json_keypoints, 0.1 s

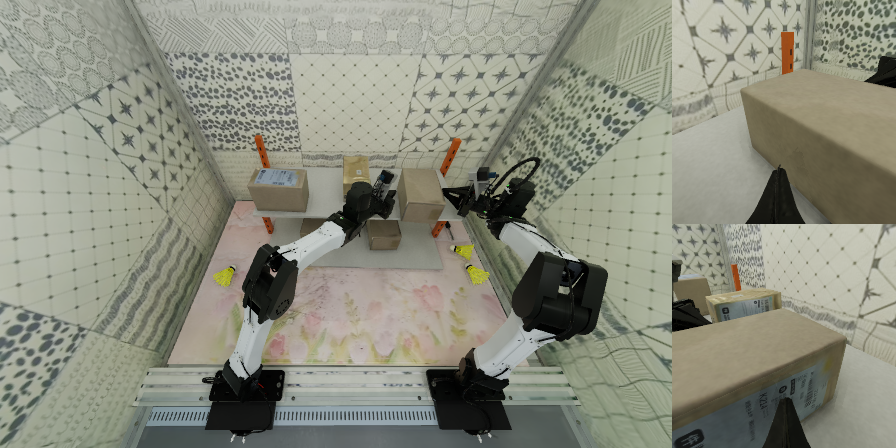R 496 -304 301, 60 79 -7, 80 -61 -1, 0. L 498 -135 291, 65 -76 -10, -76 -65 0, 0. Camera -36 57 783, 63 0 -77, 0 -100 0
{"right": {"points": [423.2, -398.9, 308.9, 487.7, -297.5, 300.9, 503.6, -309.7, 300.7]}, "left": {"points": [419.9, -44.1, 303.2, 490.1, -141.2, 291.5, 505.3, -128.2, 291.4]}}

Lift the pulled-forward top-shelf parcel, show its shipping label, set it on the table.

{"right": {"points": [426.3, -393.9, 305.5, 491.7, -293.2, 296.1, 507.4, -305.5, 295.6]}, "left": {"points": [419.8, -43.5, 303.1, 488.2, -141.9, 291.5, 503.7, -129.0, 291.5]}}
